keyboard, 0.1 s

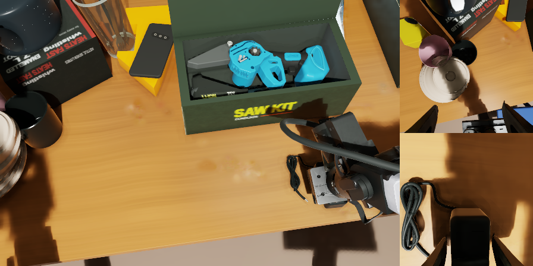R 230 691 237, 7 95 31, 98 -12 14, 54. L -369 417 268, 6 91 42, 99 -1 -10, 75. Camera 711, -3 89 45, 100 4 0

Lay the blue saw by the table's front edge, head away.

R> a1 r12 L> d1 w1 x1
